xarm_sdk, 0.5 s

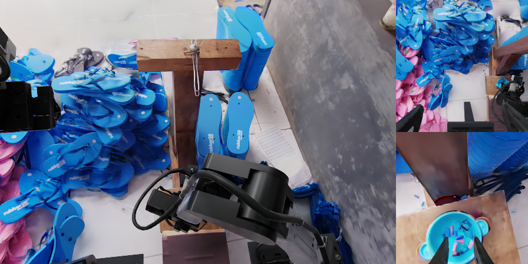R 205 3 142, 43 -14 -89, -21 -98 5, 28. L 271 285 579, 45 0 -89, 1 -100 1, 92. Camera 23 41 951, 46 -9 -88, -10 -99 5
right.set_servo_cartesian([205.2, 3.2, 141.7, 176.7, -26.8, -10.5])
right.set_gripper_position(257)
left.set_servo_cartesian([270.7, 285.1, 579.5, 179.6, -26.8, 1.0])
left.set_gripper_position(849)

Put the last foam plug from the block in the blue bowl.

right.set_servo_cartesian([186.8, -4.4, 159.4, 177.6, -23.6, 4.5])
right.set_gripper_position(263)
left.set_gripper_position(850)
